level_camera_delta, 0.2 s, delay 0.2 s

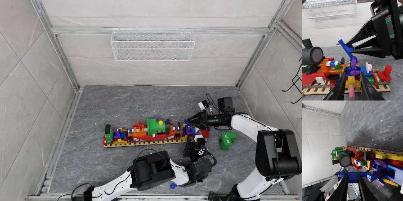R 206 738 473, -88 44 21, 45 89 2, 22. L 208 779 406, -7 0 100, 100 7 7, 30. Camera 888, 1 77 64, 100 -1 0

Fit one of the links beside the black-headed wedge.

R500500497498500503489 L500500500500500500501
